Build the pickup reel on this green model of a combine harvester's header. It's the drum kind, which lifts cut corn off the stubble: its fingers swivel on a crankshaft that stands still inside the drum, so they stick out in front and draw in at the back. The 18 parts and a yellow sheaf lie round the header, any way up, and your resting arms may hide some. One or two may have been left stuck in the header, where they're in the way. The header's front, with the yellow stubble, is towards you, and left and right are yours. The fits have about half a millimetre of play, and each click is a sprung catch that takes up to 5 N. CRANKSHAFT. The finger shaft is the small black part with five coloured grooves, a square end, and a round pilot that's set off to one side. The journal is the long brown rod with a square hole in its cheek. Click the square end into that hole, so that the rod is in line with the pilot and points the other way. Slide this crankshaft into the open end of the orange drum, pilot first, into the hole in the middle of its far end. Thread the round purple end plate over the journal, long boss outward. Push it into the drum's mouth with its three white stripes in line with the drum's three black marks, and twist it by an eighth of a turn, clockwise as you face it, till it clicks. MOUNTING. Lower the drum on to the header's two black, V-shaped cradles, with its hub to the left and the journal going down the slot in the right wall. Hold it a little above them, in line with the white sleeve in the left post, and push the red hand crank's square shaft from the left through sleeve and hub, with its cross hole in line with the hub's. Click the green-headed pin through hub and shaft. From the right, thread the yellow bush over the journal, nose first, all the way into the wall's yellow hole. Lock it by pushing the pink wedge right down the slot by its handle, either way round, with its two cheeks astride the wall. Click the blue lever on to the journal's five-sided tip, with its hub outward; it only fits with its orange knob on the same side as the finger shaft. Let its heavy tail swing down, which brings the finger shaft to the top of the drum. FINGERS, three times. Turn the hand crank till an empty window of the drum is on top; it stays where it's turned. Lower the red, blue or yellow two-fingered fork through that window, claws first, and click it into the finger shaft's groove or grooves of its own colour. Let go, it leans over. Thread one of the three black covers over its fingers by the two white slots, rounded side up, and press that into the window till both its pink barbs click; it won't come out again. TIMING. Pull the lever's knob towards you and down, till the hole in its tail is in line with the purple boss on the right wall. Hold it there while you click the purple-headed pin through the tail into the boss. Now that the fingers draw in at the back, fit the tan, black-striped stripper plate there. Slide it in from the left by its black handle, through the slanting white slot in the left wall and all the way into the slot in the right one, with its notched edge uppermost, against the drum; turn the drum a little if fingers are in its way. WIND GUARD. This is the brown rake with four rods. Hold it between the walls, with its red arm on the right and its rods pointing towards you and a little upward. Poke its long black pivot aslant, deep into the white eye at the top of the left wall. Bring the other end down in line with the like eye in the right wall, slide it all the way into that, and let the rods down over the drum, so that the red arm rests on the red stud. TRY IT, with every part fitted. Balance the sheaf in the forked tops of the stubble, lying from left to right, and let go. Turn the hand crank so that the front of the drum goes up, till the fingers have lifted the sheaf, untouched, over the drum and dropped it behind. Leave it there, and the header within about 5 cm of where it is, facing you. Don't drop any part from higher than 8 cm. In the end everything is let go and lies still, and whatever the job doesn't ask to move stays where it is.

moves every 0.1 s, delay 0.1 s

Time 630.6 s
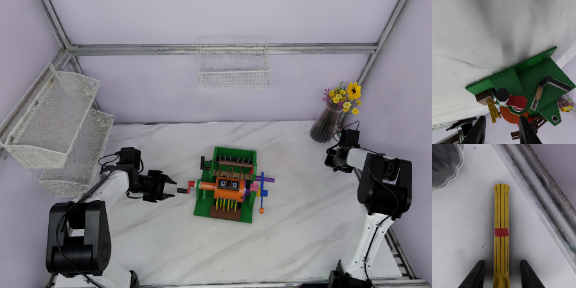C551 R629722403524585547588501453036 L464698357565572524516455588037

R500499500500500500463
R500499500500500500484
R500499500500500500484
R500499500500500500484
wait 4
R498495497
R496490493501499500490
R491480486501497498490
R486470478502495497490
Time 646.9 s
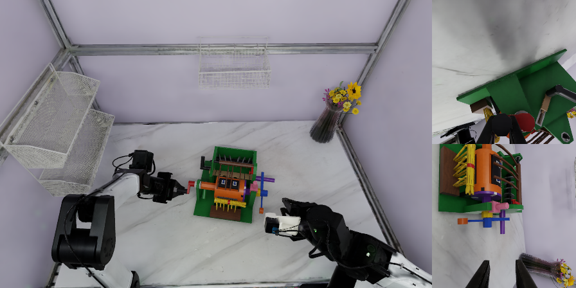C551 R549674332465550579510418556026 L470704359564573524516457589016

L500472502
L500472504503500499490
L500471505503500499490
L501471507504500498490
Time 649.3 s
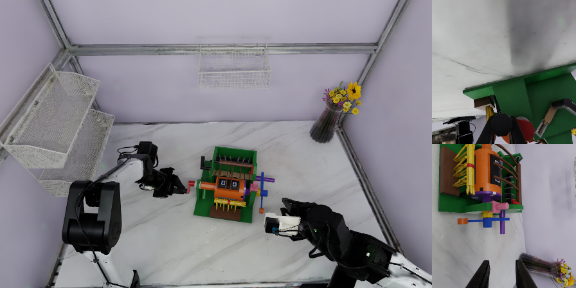C551 R549674332465550579510418556026 L470705360561578509517475595016

L507465545523500494490
L507464544522500494490
L507463543522500494490
L507463543522500494490
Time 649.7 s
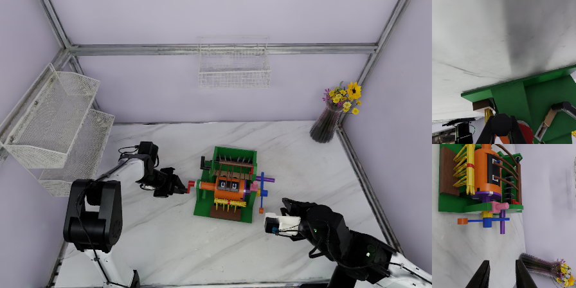C551 R549674332465550579510418556026 L470706361561579509518475595016

L507463543522500494490
L507463543522500494490
L507463543522500494490
L507463543522500494490
L506466538522500494490
L505470533522500494490
L504475526522500493490
L503479518522500493490
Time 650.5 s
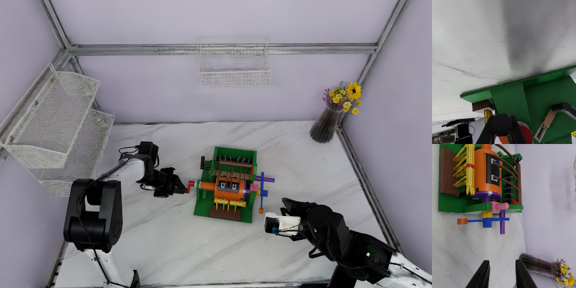C551 R549674332464550579510418556026 L470707361561578511517473595016

L501482509519500494490
L500485500515501495490
L499488497511501495490
L499490493507501495490
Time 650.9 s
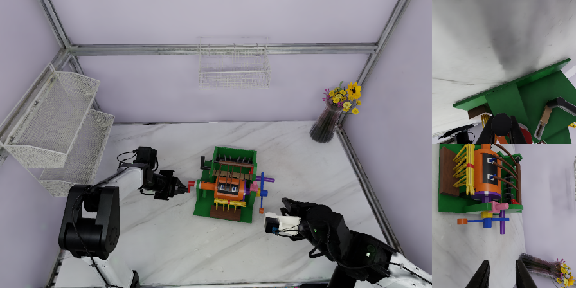C551 R549674332464550579510418556026 L470707362562575521516461591016

L498490492505501496490
L498489491503501497490
L498486491501501497490
L498484491
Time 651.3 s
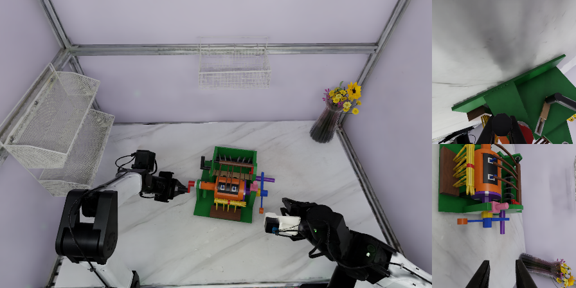C551 R549674332464550579510418556026 L470707362563573526516455588016

L498481492
L498478492
L498475494
L499473496
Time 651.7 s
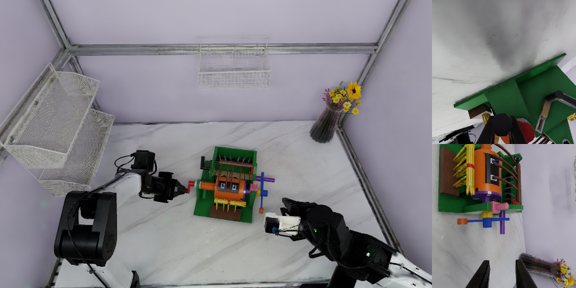C551 R549674332464550579510418556026 L470706360563573525516456589016

L499471499501501497490
L499469501502501497490
L500468503503501497490
L500468504504501497490
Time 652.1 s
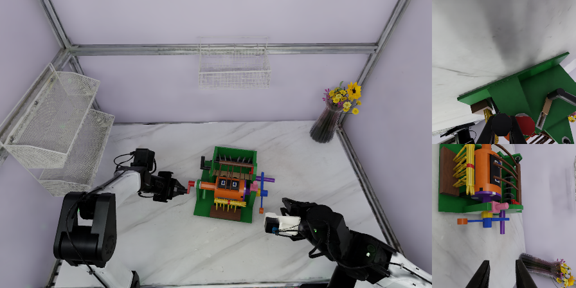C551 R549674332464550579510418556026 L470704359563575521516460590016

L500467506505501497490
L500466508506500497490
L501466509507500497490
L501467511508500496490
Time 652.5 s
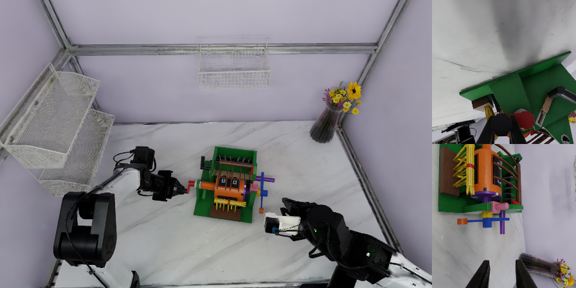C551 R549674332464550579510418556026 L470703359563575520516463591016

L501467511508500496490
L501467512509500496490
L501468512509500496490
L501469512509500496490
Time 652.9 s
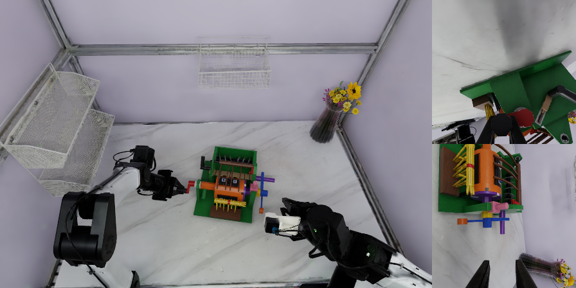C551 R549674332464550579510418556026 L470702359563575519516464592016

L501469512509500496490
L501469512509500496490
L501471512509500496490
L502477512509500497490
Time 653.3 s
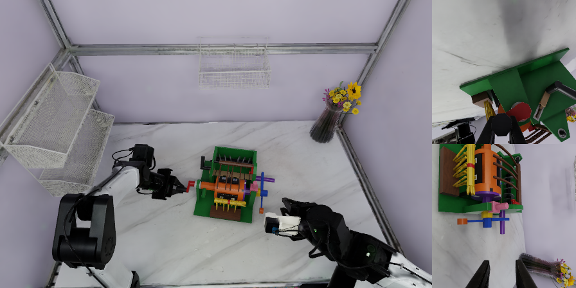C551 R549674332464550579510418556026 L470698359563575520516461591016

L502486510506501497490
L501497503
L500502498
L500502497
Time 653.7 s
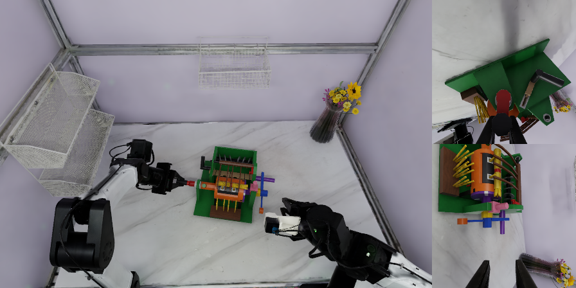C551 R549674332464550579510418556026 L471694362564572525516455588016

L500502497
L500502498
L501500501
L502498504
L502497506
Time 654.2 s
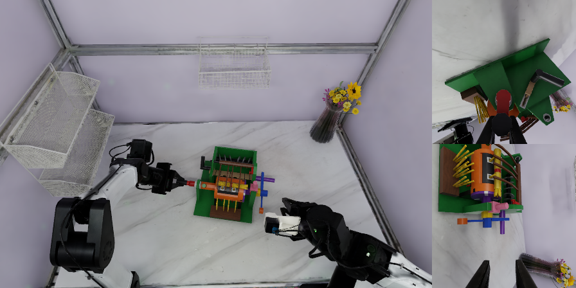C551 R549674332464550579510418556026 L471694362565572524516456588016

L502496508
L503496509
L503496510
L503497512
